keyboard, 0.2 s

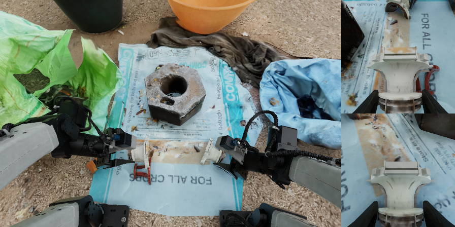R 153 553 134, -67 66 32, 43 0 90, 63. L -132 493 134, 74 67 5, 3 4 -100, 60. Camera 571, -2 88 47, 100 2 0

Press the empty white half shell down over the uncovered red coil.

R> d3 w1 x4 L> a1 f7 s14 x4
